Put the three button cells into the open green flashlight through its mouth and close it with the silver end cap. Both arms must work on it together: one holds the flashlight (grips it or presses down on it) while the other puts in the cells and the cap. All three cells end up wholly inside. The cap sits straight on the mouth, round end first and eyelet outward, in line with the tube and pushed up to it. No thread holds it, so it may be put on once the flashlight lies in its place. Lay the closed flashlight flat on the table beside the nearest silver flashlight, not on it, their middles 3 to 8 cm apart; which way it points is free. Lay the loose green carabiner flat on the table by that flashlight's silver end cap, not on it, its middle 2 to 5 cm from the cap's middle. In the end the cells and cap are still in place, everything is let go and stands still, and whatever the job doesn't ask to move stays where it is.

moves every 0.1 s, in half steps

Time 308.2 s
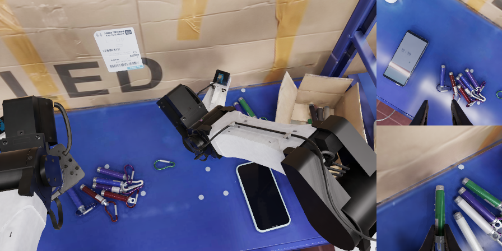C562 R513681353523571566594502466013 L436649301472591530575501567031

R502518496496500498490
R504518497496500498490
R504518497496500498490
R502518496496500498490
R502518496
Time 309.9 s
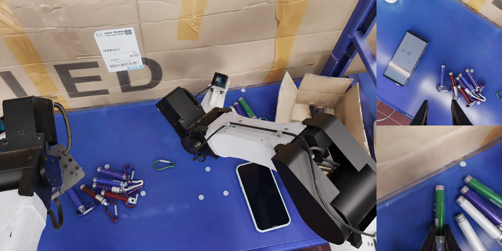C562 R513684354525571566594500465013 L436649301472591530575501567031

R505514495
R505514495
R505512495
R505512493
R505514493
R505512493
R505512493
R505514493
R505514493
R505512493
R505512493
R505512493
R505514493
R505512493
R505512493
R505512493
R505512493
R505512493
R505512493
R505512493
R503512492
R503512492494498497490
R503512492494500497490
R503512492494500497490
R503512492494498497490
R503512492494498499509
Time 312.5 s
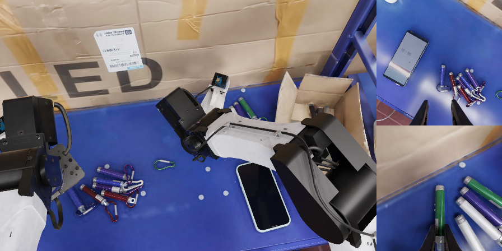C562 R514684354525570566594500465013 L436649301472591530575501567031

R503512492494498499500
R501512492494498499500
R501512492494498499500
R501512492494498499500
R501512492494498499500
R501512492494498499500
R501512492494498499500
R501512492494498499500
R501512492494498499514
R501512492494498499509
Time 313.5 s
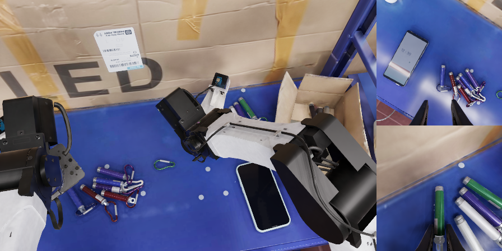C562 R514684354526570567593499464022 L436649301472591530575501567031

R499512492494498499500
R499510494494498499500
R497510494494498501500
R497510494494498501500
R497510494494498501500
R497510494494498501500
R497510494494498501500
R497510494494498501500
R499510494494498501500
R499510494494498501500
R499510494494498501500
R499510494
R499510494
R498500496498498502500
R500492500502500502500
R498484500
R498478500502500504500
R496466502505498507500
R493452505507498509500
R492436499507498509500
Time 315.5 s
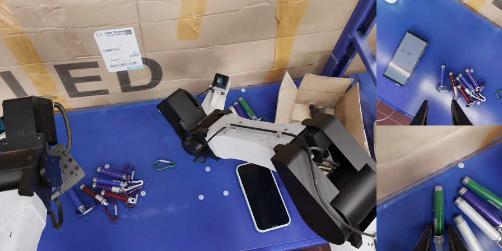C562 R514684354526570567594500465023 L436649301472591530575501567032

R488420497507500509500
R483406492509496509507
R477394493513494510507
R468398494515480510500
R463410493513466510500
